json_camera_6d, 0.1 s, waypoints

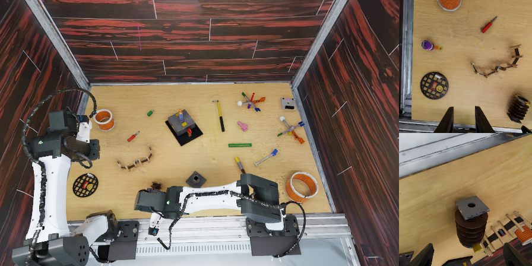R -158 251 849, -35 13 93, -90 -32 -29, 76. L -372 67 772, -6 15 99, 99 -9 7, 27. Camera 936, 1 -50 -86
{"right": {"position": [-0.158, 0.251, 0.849], "rotation": [-0.257, 0.938, -0.231, -0.902, -0.319, -0.291], "gripper": 0.076}, "left": {"position": [-0.372, 0.067, 0.772], "rotation": [-0.096, -0.985, 0.145, 0.994, -0.085, 0.074], "gripper": 0.027}}

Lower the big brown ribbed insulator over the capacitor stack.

{"right": {"position": [-0.156, 0.236, 0.840], "rotation": [-0.195, 0.915, -0.352, -0.916, -0.299, -0.269], "gripper": 0.076}, "left": {"position": [-0.371, 0.068, 0.772], "rotation": [-0.094, -0.986, 0.139, 0.994, -0.086, 0.063], "gripper": 0.027}}
